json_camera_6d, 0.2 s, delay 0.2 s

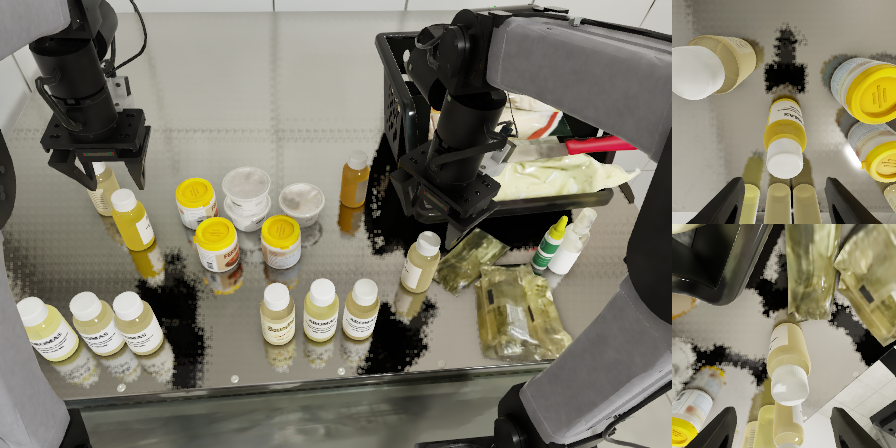R 122 -1 599, -7 64 76, 65 61 -45, 65. L -286 -57 615, -7 64 76, 99 -3 11, 57. Camera 580, 6 -64 -77
{"right": {"position": [0.122, -0.001, 0.599], "rotation": [0.756, -0.464, 0.462, 0.651, 0.608, -0.455], "gripper": 0.065}, "left": {"position": [-0.286, -0.057, 0.615], "rotation": [-0.098, -0.764, 0.638, 0.993, -0.032, 0.113], "gripper": 0.057}}

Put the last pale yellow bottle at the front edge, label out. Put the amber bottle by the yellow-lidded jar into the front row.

{"right": {"position": [0.124, 0.017, 0.617], "rotation": [0.756, -0.462, 0.463, 0.651, 0.606, -0.458], "gripper": 0.066}, "left": {"position": [-0.288, -0.041, 0.634], "rotation": [-0.096, -0.763, 0.639, 0.993, -0.032, 0.112], "gripper": 0.058}}
